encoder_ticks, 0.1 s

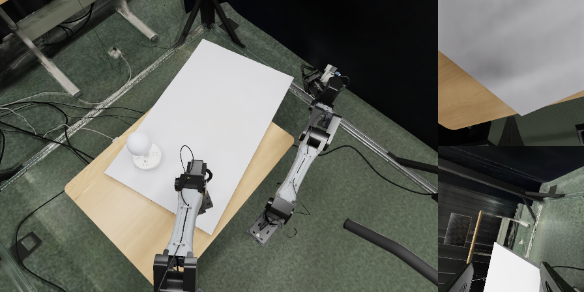R joints -75 153 105 38 -50 62, 290 -817 60, 90 -41 -12, -25 -26 -93, 72. L joints -53 117 94 -74 0 -26, 216 -53 71, -8 11 -99, -45 -89 -6, 0. Camera 56 8 1042, 26 -28 -92, -74 -67 0
1195,3792,3239,2476,1480,2753,72,1448,3383,3115,1200,2046,1750,0

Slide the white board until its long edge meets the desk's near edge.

1170,3840,3218,2535,1353,2887,73,1428,3413,3121,1222,2046,1726,0
